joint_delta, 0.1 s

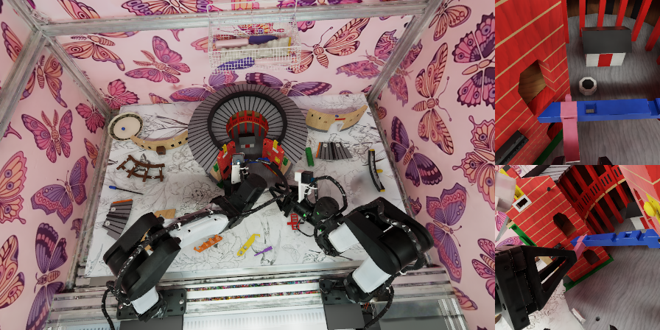R joints 26 103 13 83 -20 31, 305 -92 115, 69 71 -13, 54 -63 -57, 33. L joints -51 110 61 7 -42 -31, 379 21 99, 86 0 -51, 0 -100 0, 19. Camera 25 7 869, 44 -2 -90, -6 -100 -1

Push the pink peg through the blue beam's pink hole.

R500500500500500500501 L487465481477478477499
